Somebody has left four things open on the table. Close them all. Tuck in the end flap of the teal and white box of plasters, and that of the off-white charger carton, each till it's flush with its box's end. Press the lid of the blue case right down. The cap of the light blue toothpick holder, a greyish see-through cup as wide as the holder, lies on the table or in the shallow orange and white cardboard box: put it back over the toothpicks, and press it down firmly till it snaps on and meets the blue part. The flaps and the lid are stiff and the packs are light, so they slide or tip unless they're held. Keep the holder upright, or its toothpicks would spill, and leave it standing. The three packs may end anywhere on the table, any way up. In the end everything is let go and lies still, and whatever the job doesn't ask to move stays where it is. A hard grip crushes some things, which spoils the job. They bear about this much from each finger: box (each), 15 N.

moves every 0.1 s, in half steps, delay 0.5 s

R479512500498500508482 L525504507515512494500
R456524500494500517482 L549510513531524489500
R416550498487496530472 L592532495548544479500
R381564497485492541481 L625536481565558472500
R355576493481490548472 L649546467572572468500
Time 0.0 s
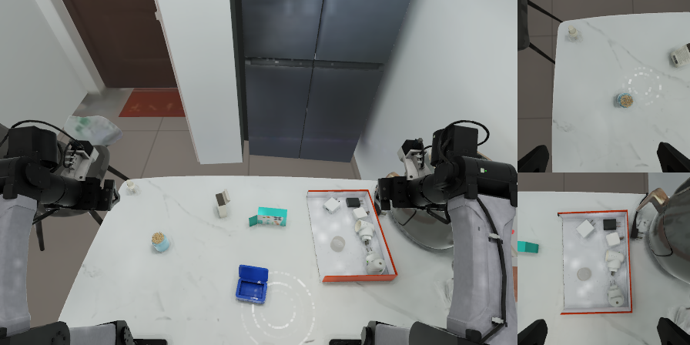C550 R581631342499588548600502499092 L403630342500588548600501499092

R345574492481492550481 L657546467573580467500
R343572492478494550471 L657552472570590469500
R343570492475494549481 L655554473566598471500
R343574492469494546476 L649554474562604476500
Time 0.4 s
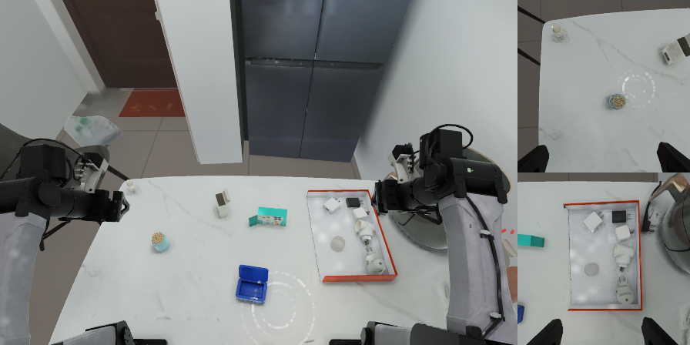C550 R569641341487592537599513503053 L414644336516581557598492483092

R341582493461494544485 L645552474561610478500
R341586488453494539487 L638550476561612481500
R341584485451494535500 L634554476560614479500
R353580481452494532500 L629566472552612479500
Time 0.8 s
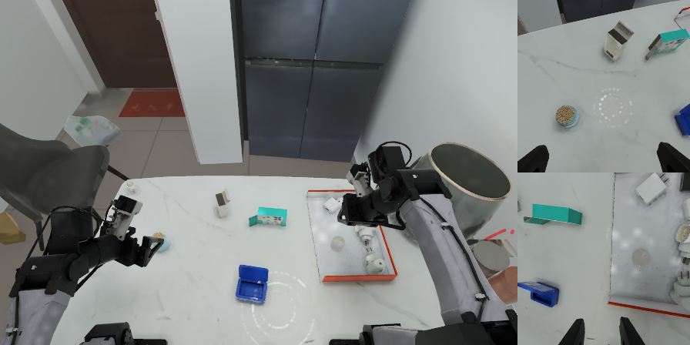C550 R546656338467592522594532508017 L436663328551562559581486444092

R362576478452494528500 L625570469549610476500
R396560477461496520500 L620562472542596476500
R424542480469496514500 L615552480536582475500
R454512488482500513500 L598522490527554475500
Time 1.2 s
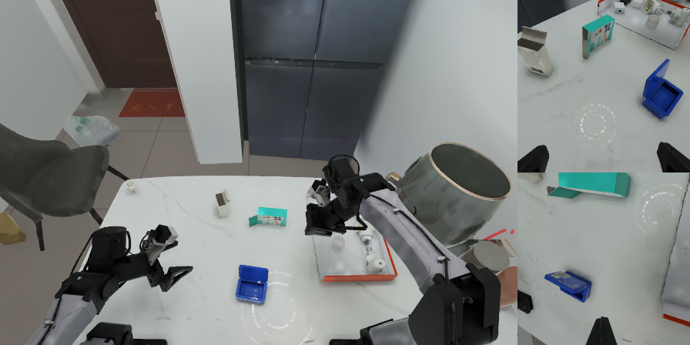C550 R525670337455589502589545506000 L453678323578551536547490412092

R472494495488502511500 L581504492516532479500
R480484498492502509500 L549486493511516482500
R484486496493500508500 L529480497504508486500
R484486496492500507500 L514480501500504488500
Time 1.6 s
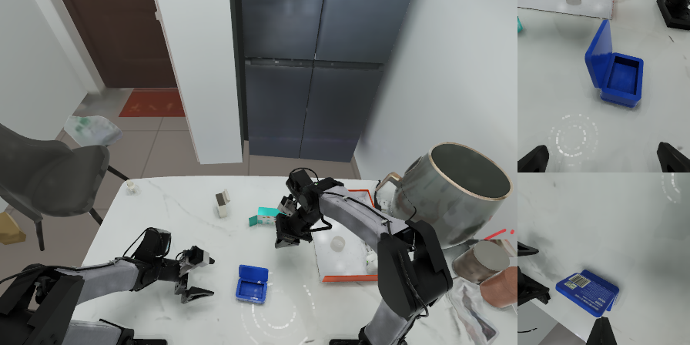C550 R509684333450585482586551500000 L470699315588548495500490400092

R485488495492500507500 L510486497498504492500
R488490495492500507500 L509488495496504493500
R492496493495500503500 L506490494494504494500
R496498493 L505490493494506494500
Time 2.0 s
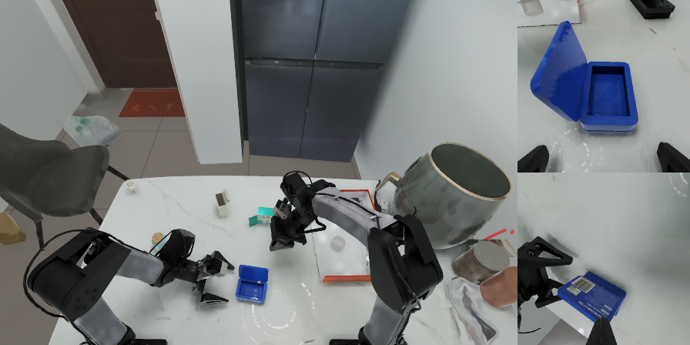C550 R508684333449584480585552499000 L479701315589544488487499401092

R499500494 L505492493497506495500
L504494495
R503500498 L503496498
R503502498
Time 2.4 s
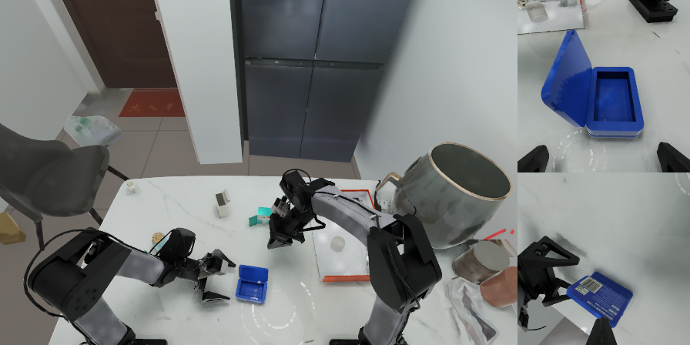C550 R506683334446581479583555498000 L480700316589543489487500401092

R503502498
R503502498
R503502498
R503502498
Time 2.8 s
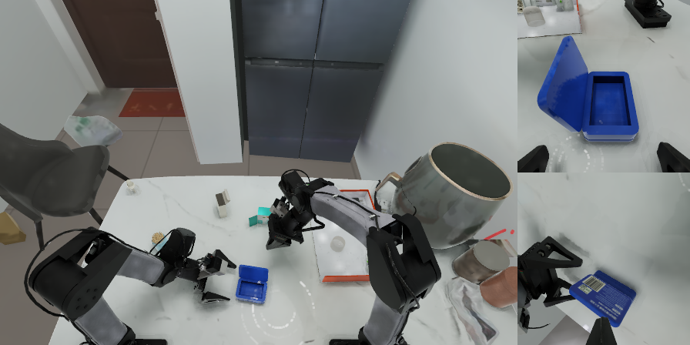C550 R505683334445581479583555498000 L480699315590541486485499401092

hold
hold
hold
R502500499500500500506 L512506500502496499500
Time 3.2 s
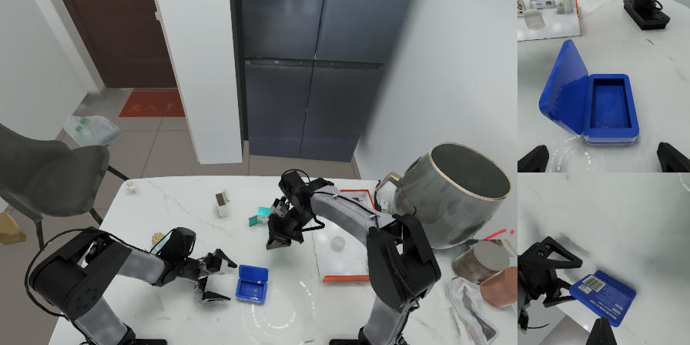C550 R505683333446581479583555498000 L480699315590540486485499401092

L526510501505492497500
R484516500503502501500 L538516499505492497500
R469530502506502503500 L538522499504490500500
R457548493 L534522499503490501495
R452564484504500502500 L527522498502492503495
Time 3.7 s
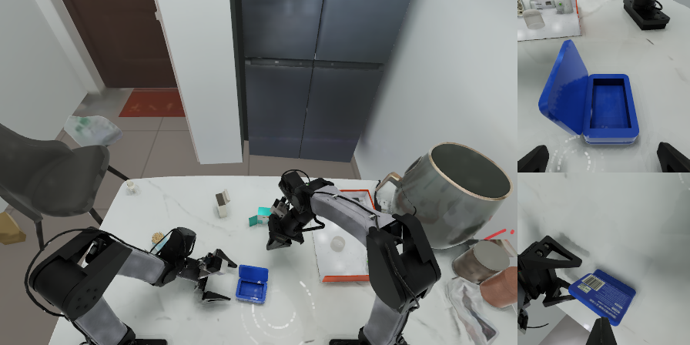C550 R505683333446581478583555498000 L482699314590540485484499401092

R462562478500500500500 L515514503504492502492
R471552478502500499500 L505506509504490502492
R482532489 L501500513504490500492
R491520501 L498500513504490500492
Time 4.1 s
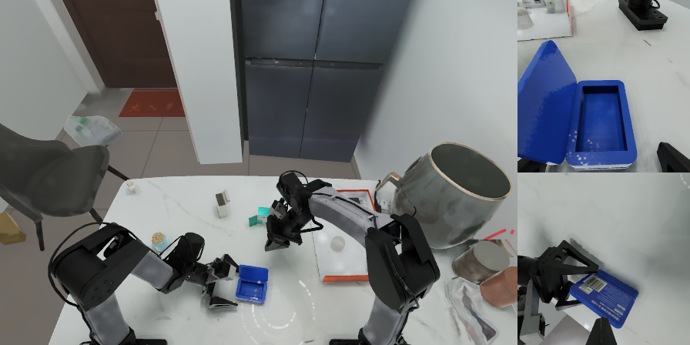C550 R501686331446581477583555498000 L488703311590540482482497402090

R494512510505502501500 L497500511504492500492
R498512508 L496502509505492501492
R500512507 L497504506504494502492
R500510507 L496504505503496501492
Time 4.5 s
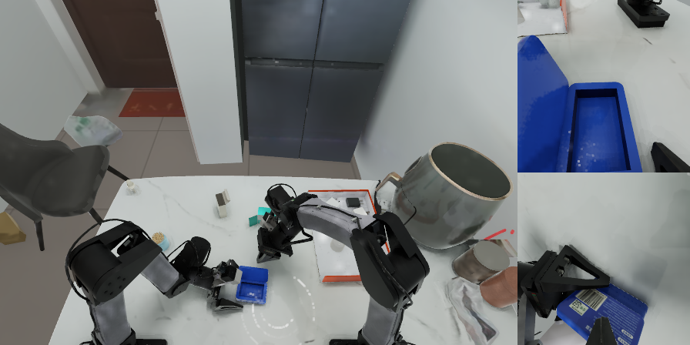C550 R498692326447581474584554498000 L489705310590540483482496402080

R500510504 L498500504503498501492
R502508503 L498500501500498500492
R504506502 L498500501500498500492
R502504503 L498500501500500500495
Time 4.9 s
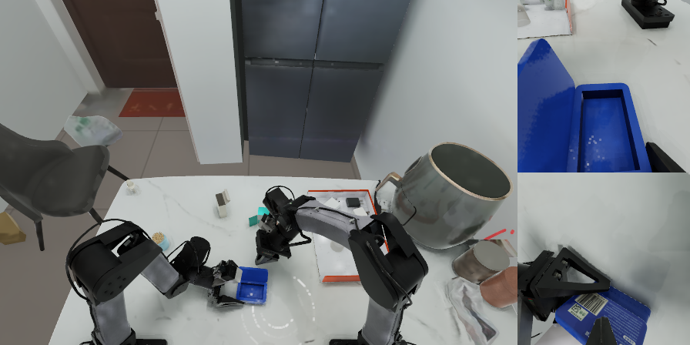C550 R497693326447581475584555498000 L489705311590541485485498401068

L498500501500500500495
R500498488502502499500 L500500500500500500506
R498492476499504498500
R495484464
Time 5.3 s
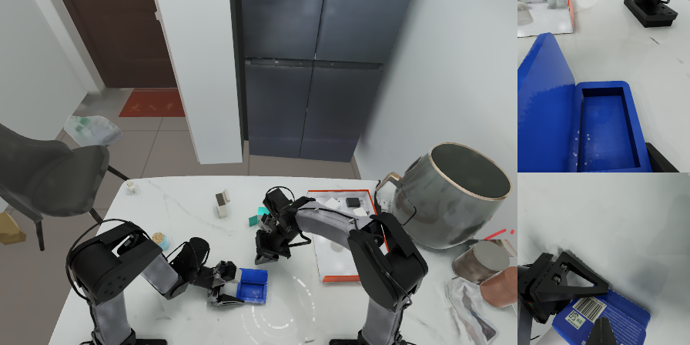C550 R497694327446581476583555499000 L489705311590541486486498401064

R488468463
R484460465508502507500
R483458466509502508500
R484468456507500508500
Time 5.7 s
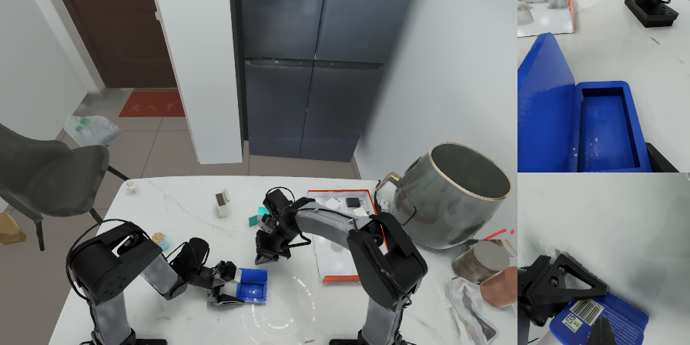C550 R497696326448582476585553497000 L489705311590541487486498401064

R484474452504498507500
R484484452502498508500
R485490453502498508500
R487500450500496507500 L500500504
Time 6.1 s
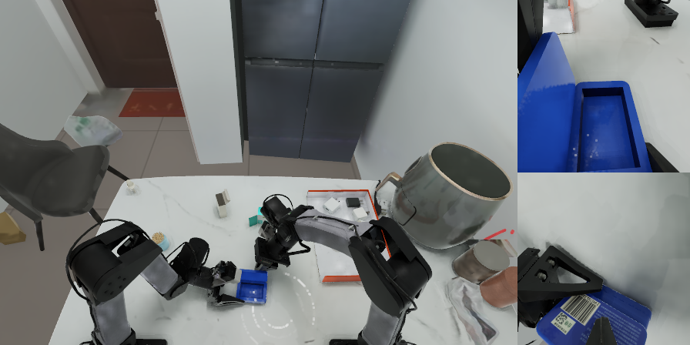C550 R496695320448583478585553497000 L489705311590541486486498401064

R489506449497496506500 L501500506
R498518453497496502500 L501500506503498501506
R507528457494496497500 L501500506
R518532459492496491500 L501500506503498501506
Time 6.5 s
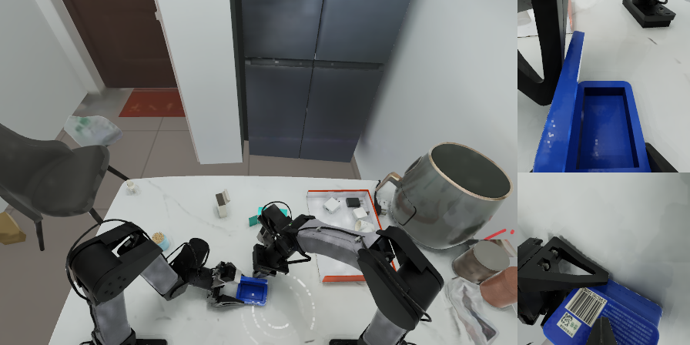C550 R495696316447583482584554498000 L489705310590541485485498401062

R526534464492498486500 L501500506
R529532467491498484500 L500500504503500501506
R529532467491498484500 L500500504
R527514463489496485500 L500500504
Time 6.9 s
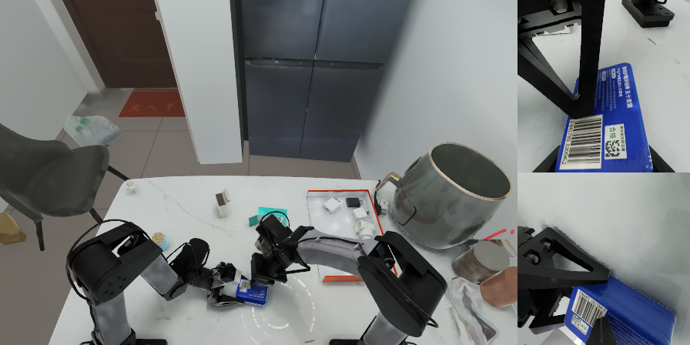C550 R493699311445582481583556499000 L489705310590541485485498401058

R525498460486496487500 L502498503
R529470462487494489500
R532442468488494491500
R528430481493496495500 L501498502500500500536
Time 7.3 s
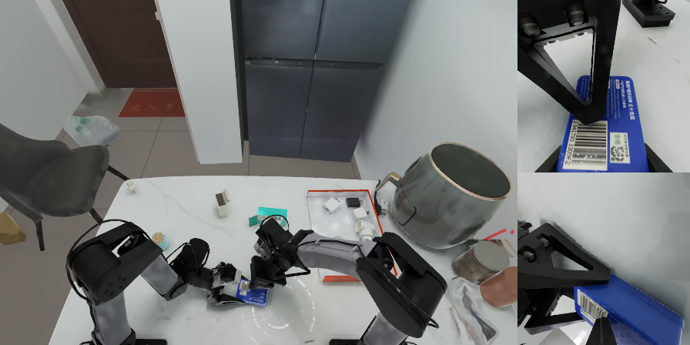C550 R493699311444581481582557499000 L489705310590541485485498401057

R514418504502498503500 L498500497498500501536
R503430510507496508500 L497500490497502499521
R501446506507496508500 L498498489
R501462502504494507500 L498496489
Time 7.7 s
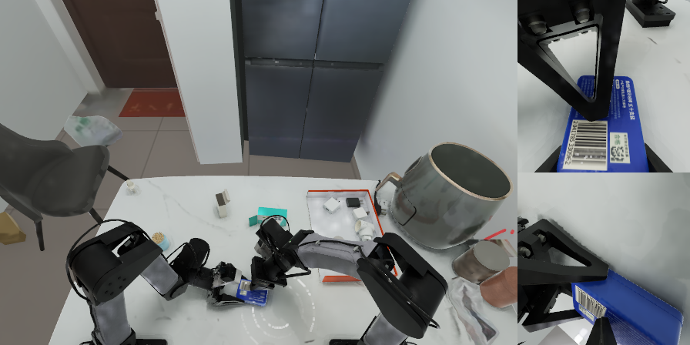C550 R495699308447582477584553497000 L490705311590541486486499401057

R500464500504494507500 L498496489
R498464501504494507500 L498496489
R497464502505496509500 L499496491
R495466503505496509500 L499496491
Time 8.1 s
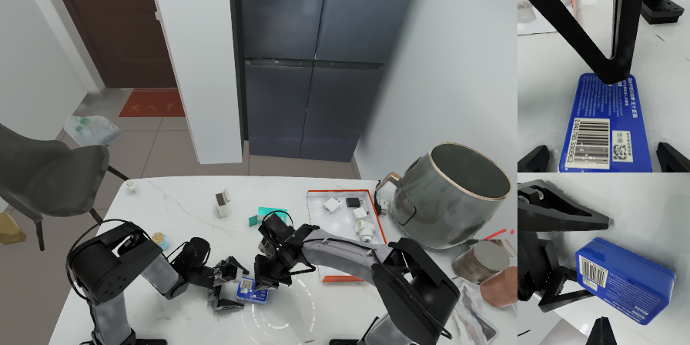C550 R497693309448582477585552496000 L490705312590542488487500401092

R495474503504496507500 L500496493
R496486500 L500496496
R498496497 L501496497
R500502496 L502496499
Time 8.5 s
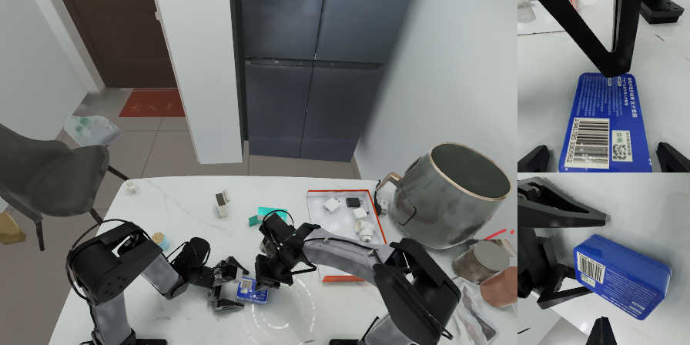C550 R497692308449583477585552497000 L489705312590542488487499401092

hold
hold
L501496502
hold
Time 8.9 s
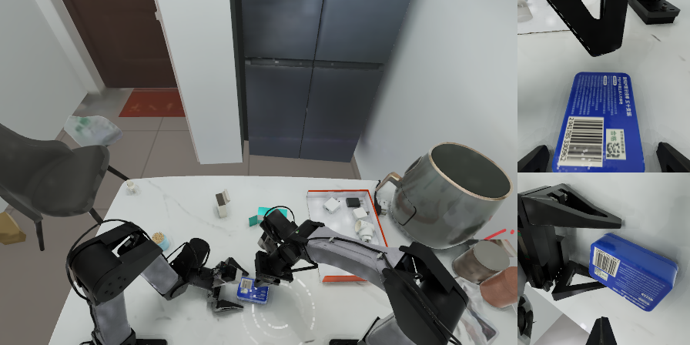C550 R497688309447582478584555500000 L489705311590542486486498401092

hold
hold
hold
hold
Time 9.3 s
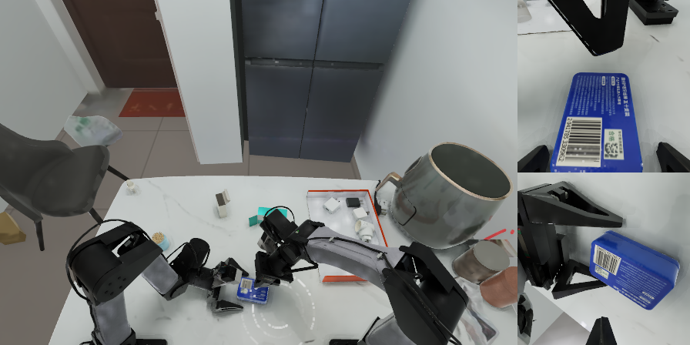C550 R497688309446581477583555500000 L489705311590542486486498401092

R518486492497496495490 L475498489493504504500
R536470486495492491500 L449494476488510507500
R527454526504472491500 L422478481486506508500
R509442571517456493500 L406470485484504509500
R477456620523448500500 L418462515483492519485
R466494637522446501500 L437458543482484529485
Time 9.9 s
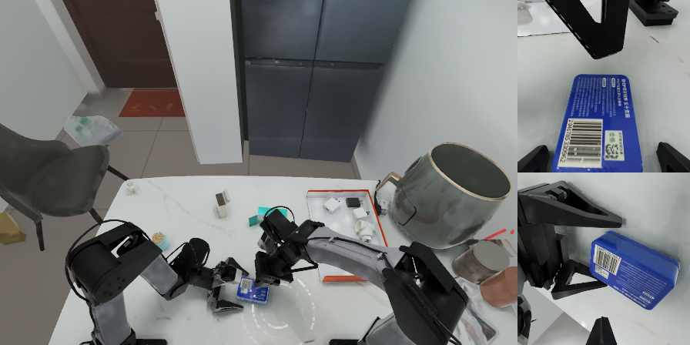C550 R498688308447582476584554500000 L488704311590541486485499401092

R477520640515460510500 L463440588488478532491
R483520642510474525500 L469434617493472536500
R489512640503484537500 L461448633494468534500
R485506642500490544500 L451462639494466529500
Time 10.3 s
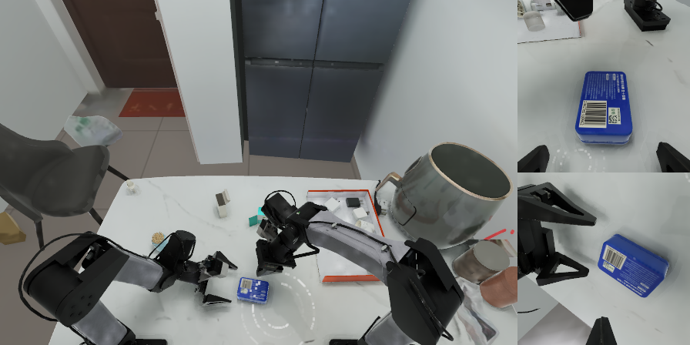C550 R494677324449583477581556519000 L477695315590543490490499401082

R480510645501492550500 L436500641489466520500
R476514646501494550500 L425534642486466515500
R475532637504494551500 L417558640483466510500
R474548626508496551500 L417560640485468506500
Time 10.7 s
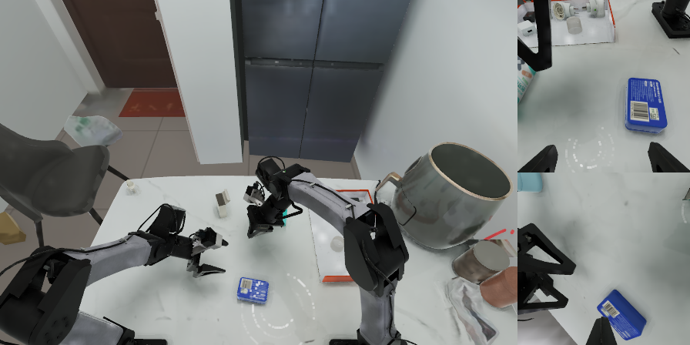C550 R492678347443579479573561531000 L475681334587549503501504400077

R483560582502498536500 L434556633489470504500
R487562554501498525500 L449552624492474502500
R486540529500498516500 L485550582493484504500
R487522517503498512500 L510550550493490504500
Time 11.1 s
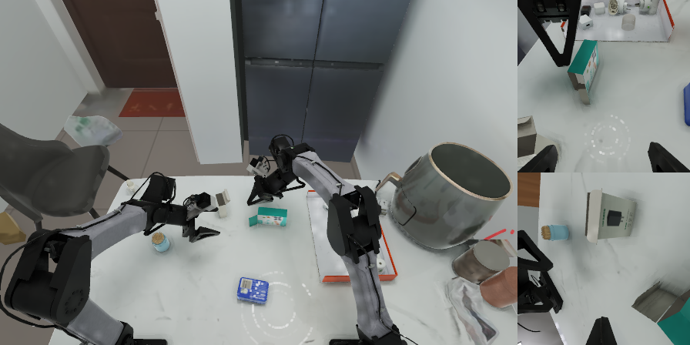C550 R489679378423562484554576536000 L463680361583553520521503402077

R490514510503498510500 L514540524493494504500
R492516509501498506500 L510530517493496504500
R492518507 L504528514494496506500
R494520506 L499528514494496506500
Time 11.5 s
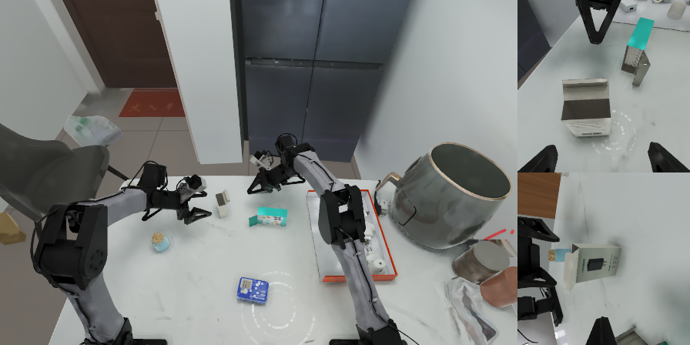C550 R489687386418554484547581535000 L457685376581553526531501405077

R495522503 L498528513494496506500
R497522502 L500526512494496506500
R498512501 L501522509494496506500
L501510506
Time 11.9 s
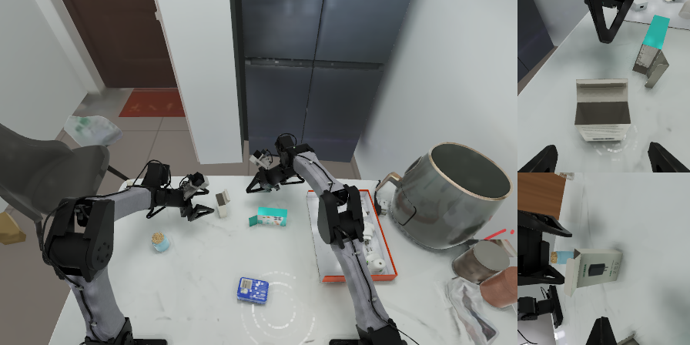C550 R488685387416552485544582536000 L458687378580553527532500405077

R498492501 L500502504
R498494501
R500494500 L499504498
R500494500 L500504496
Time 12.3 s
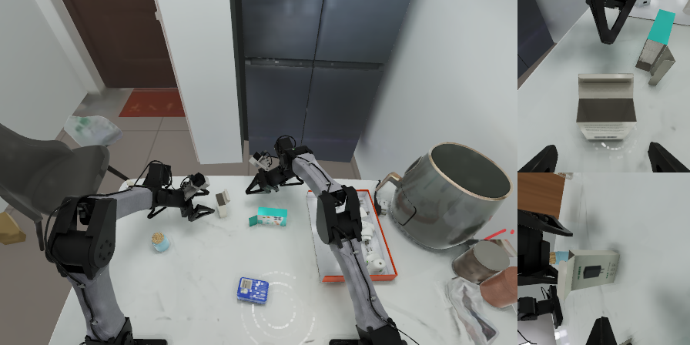C550 R487689387416551483544583534000 L458690379579555527533499406077

R500494500 L500504496
R500494500 L500502496
R500494500 L500502496
R500496500
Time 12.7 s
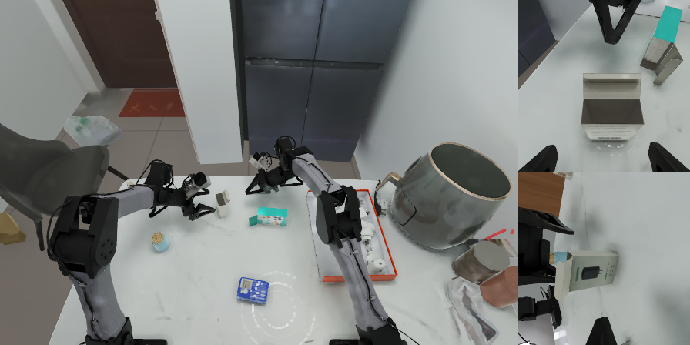C550 R487689387416551484543583535000 L458690380578556528534500406077

hold
hold
hold
hold
hold
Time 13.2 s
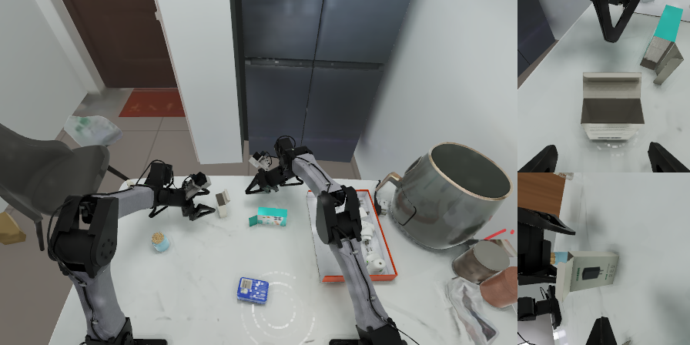C550 R487688387416551484543583536000 L458690380578556528534499406077

R501500497500500500508 L511510503502500499500
L522520506503498498500
R479504496503502501500 L535528508
R459508496 L538534510
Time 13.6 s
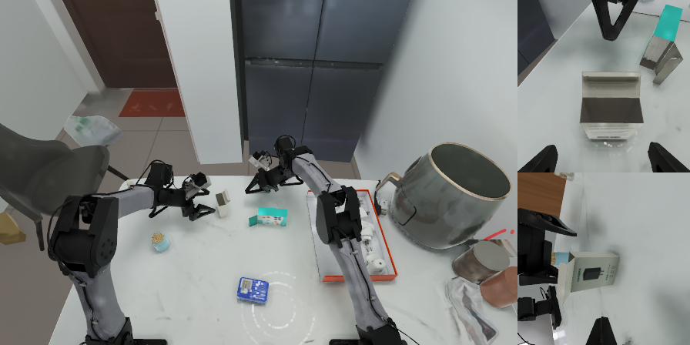C550 R487688387416551484543583536000 L458690379578556528534499406077

R443508489 L536534510503500501495
R427494485 L531530510503500501495
R431496477502502499500 L518520511504500500495
R442486483 L510506513506498499495
R466472501508504498500 L502496515509498499495
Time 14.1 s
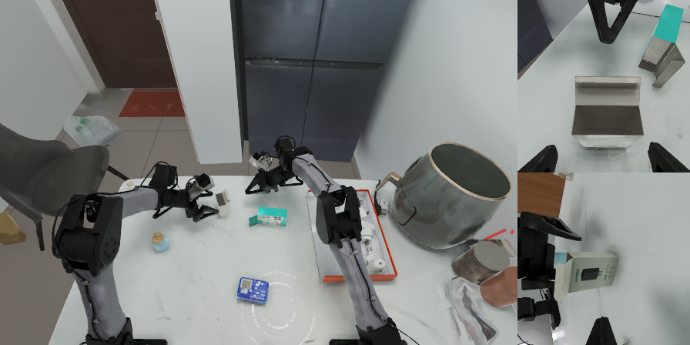C550 R487691387416551484544583535000 L463693379579556526534497406077

R486468512509506499500 L501494513509498499495
R498466517509508499500 L500496512509498499495
R498468517509508499500 L500494512509498499495
R500468516510506497500 L501496509507498500495
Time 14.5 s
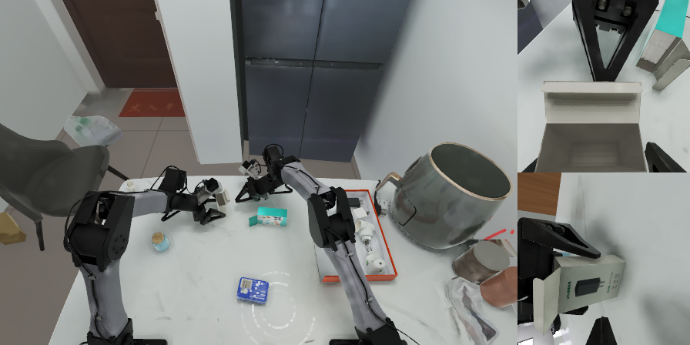C550 R475696381416550480542584534000 L466698379579556524533495406069

R501470513508506498500 L500500504503500501495
R500472512508506498500 L500502500500500500495
R501476509506504499500 L501504497500500500495
R500490504 L501502497500500500495
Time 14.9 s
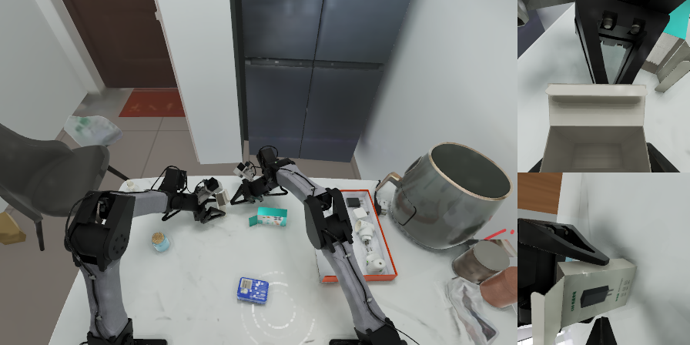C550 R474695381416550480542584534000 L467697380579556526533497406063

R501506502 L500504496498500501495
R502516499 L500504496498500501495
R501514497 L500504496498500501495
R501514497 L500504496
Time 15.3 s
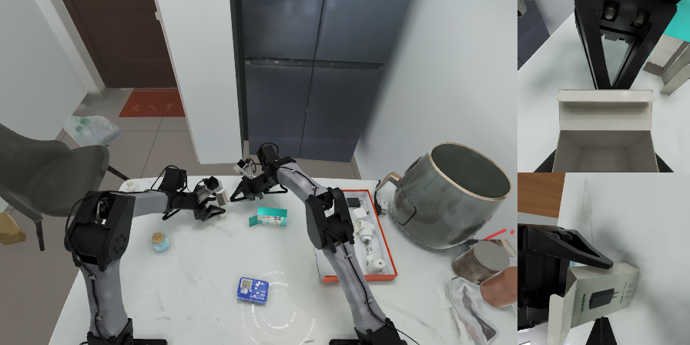C550 R474691382415551484543583536000 L467697381579555528534499406057

R501514497 L500504496
R494502494 L500504496498500501508
R488490491495500499500 L500504496
R481478490 L500502496
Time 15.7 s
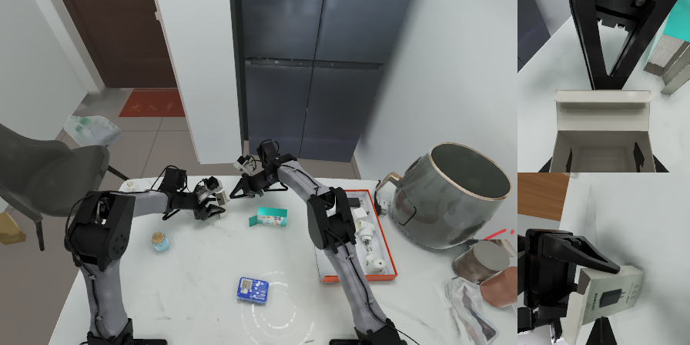C550 R474690383415551485543582537000 L467697381579555528534499406053

R472468488 L500502496
R462468487500500500500 L500502496
R460476484 L498504497
R460486484 L500502496
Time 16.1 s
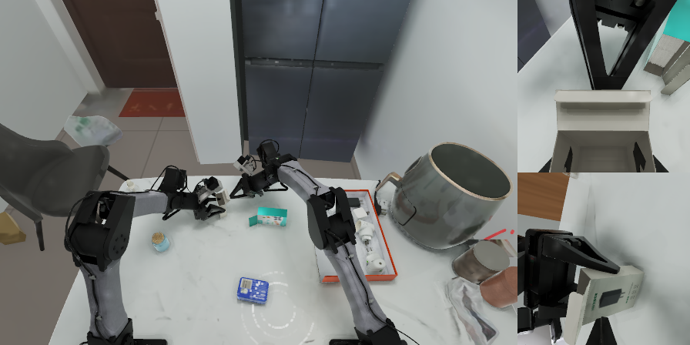C550 R474690383415551485543582537000 L467697381579555528534499406053

R457486486 L498502497
R463498489 L500502496
R470510487505496501500 L498502497
R481546483500496496500 L498502497
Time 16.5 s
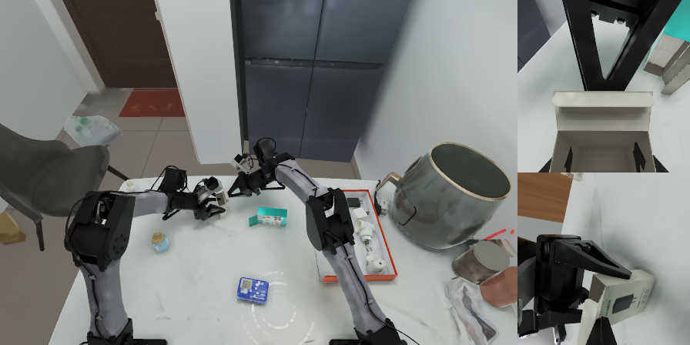C550 R470688382416552485545582535000 L467697381579555528534499406053

R489578476494498490500 L498502497
R490572475492498491500 L498502497
R489570476491498489500 L499502498
R484534472492494493500
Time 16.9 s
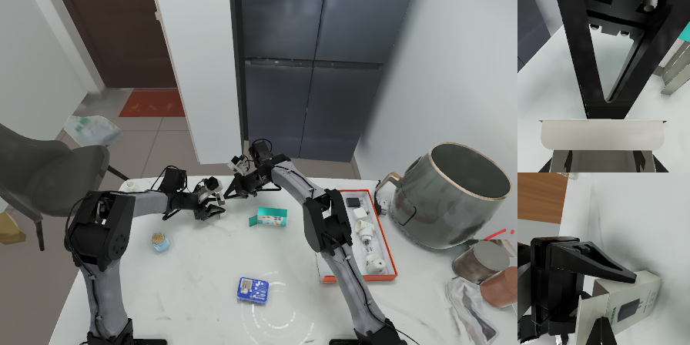C550 R468689382417553486547582534000 L467697381579555528534499406053

R480492477495492503500
R484456479497490506500
R486422480499490510500
R497412488502490511500 L499502498500500500540
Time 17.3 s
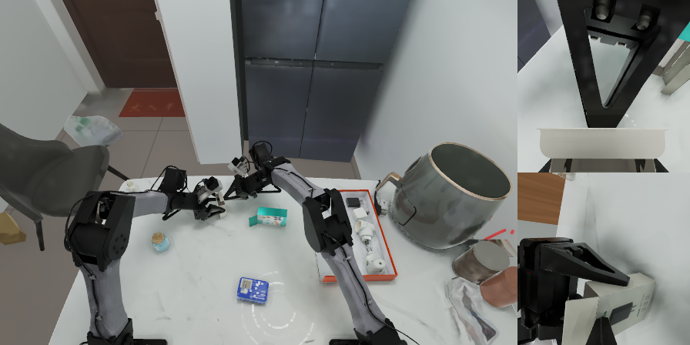C550 R469692381418555487549581533000 L466697381579555528534499406053

R509414492503492512500 L501502497500500500540
R511432491502492511500 L502494503502502499522
R507446489502492508500 L504484514507502496500
R504452491502494508500 L503482517507502496500
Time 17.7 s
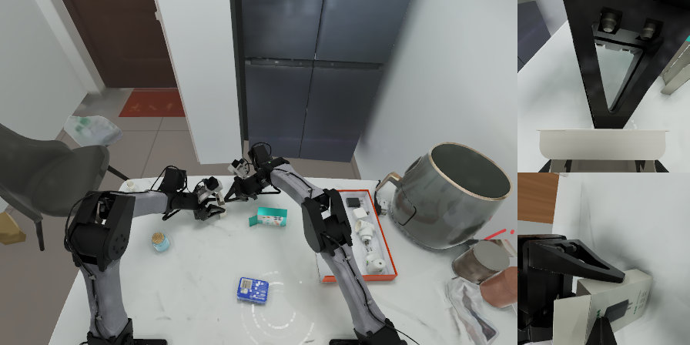C550 R468690381418556487549580533000 L466697381579555528534499406053

R502454492503494510500 L503482517507502496500
R502458492502494508500 L503482517507502496500
R503458494502494508500 L503486512507502496500
R501460495504494507500 L503492505
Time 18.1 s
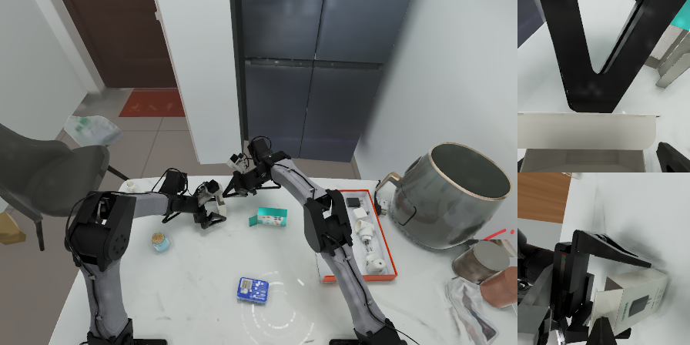C550 R468684381417554485547581534000 L466700378578558526534496406092

R501468497504496507500 L503496501
R501482497 L503496501
R499496498
R500506500
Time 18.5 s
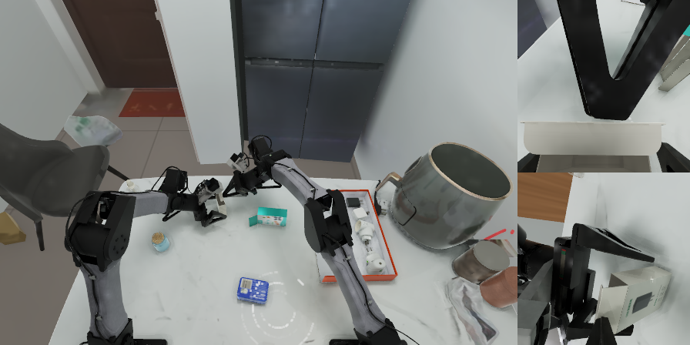C550 R469683380417554484546582534000 L466698380578557527534498406092

R500510500
R500510500
R500510500
R500510500
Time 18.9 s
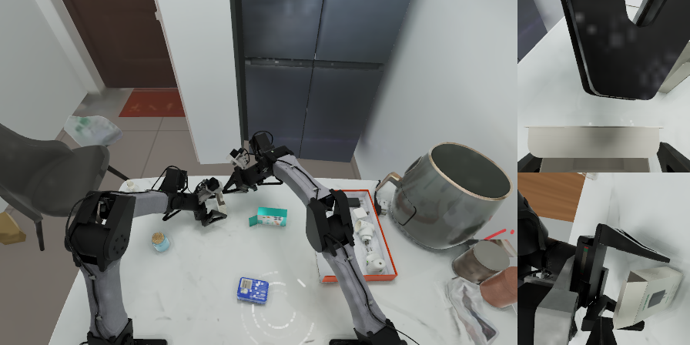C550 R469677380415551484543583537000 L467697380579556526533498406092

R500510500 L499504498
R500510500 L499504498
R500510500 L499504498
R500510500 L499504498
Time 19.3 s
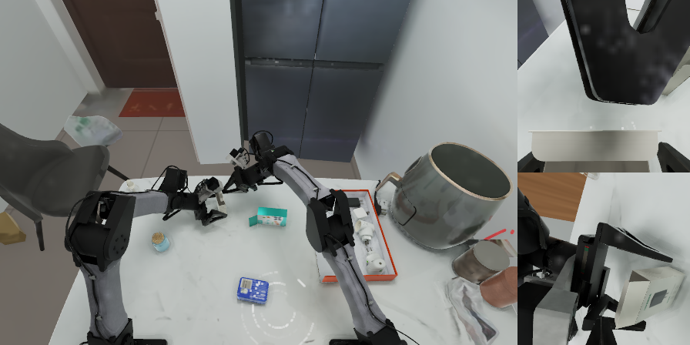C550 R469678380415551484543583537000 L467697381579555527533499406092

R498508501 L499504498
R499504503 L499504498
R499502503 L499504498
R499502503 L499504498
R499502503 L499504498
R499502503
R499502503
